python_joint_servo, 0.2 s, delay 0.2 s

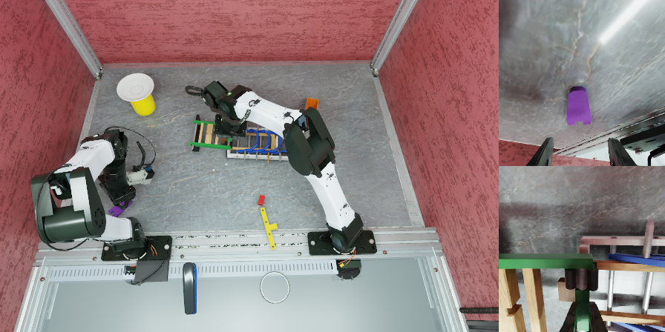R joints 44 129 110 -57 5 49, 363 30 62, 21 9 -97, -9 -99 -11, 12. L joints 9 78 40 -63 -15 58, 141 372 49, -24 24 -94, -77 -64 3, 49. Camera -195 -17 917, 46 -2 -89, -3 -100 0
right.servo_j([0.776, 2.256, 1.918, -0.998, 0.087, 0.862])
right.gripper.move(0.012)
left.servo_j([0.155, 1.363, 0.702, -1.106, -0.268, 1.007])
left.gripper.move(0.049)

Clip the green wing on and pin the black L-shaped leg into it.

right.gripper.move(0.000)
left.servo_j([0.142, 1.335, 0.688, -1.100, -0.285, 1.001])
left.gripper.move(0.050)
